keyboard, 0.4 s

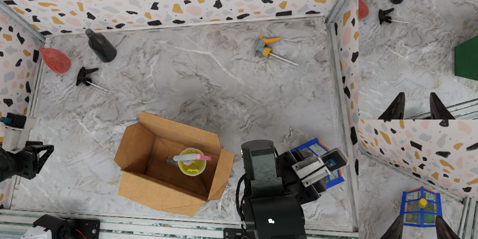R 197 601 53, 75 56 36, 44 -2 -90, 44. L -456 572 107, 18 84 51, 96 -3 -29, 33. Camera 844, -17 95 27, 98 17 0

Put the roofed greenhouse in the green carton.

R> d10 f30 s7 k1 e2 L> a41 f20 w3 k1 q9 x1
